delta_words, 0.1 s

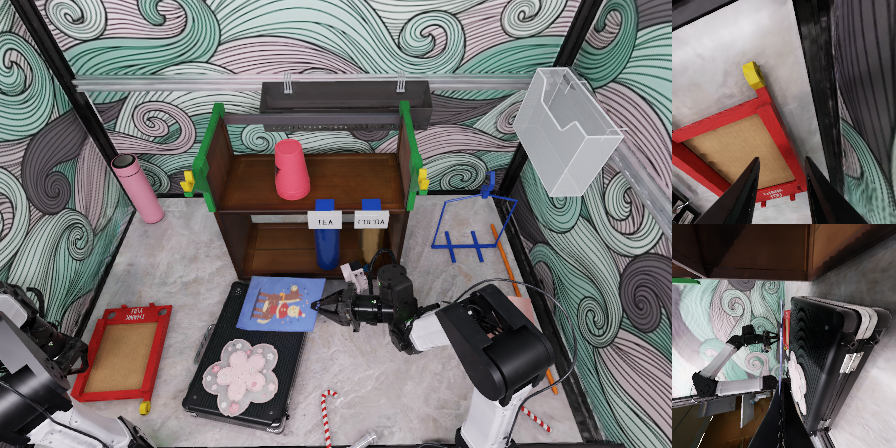R -46 749 412, -97 21 16, 20 98 -3, 2. L -562 809 312, -2 100 2, -95 -3 31, 47. Camera 880, -1 76 65, 100 1 0

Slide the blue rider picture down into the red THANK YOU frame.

R right 0 tipaway 0 close 2 L left 1 down 34 tipaway 0 close 1
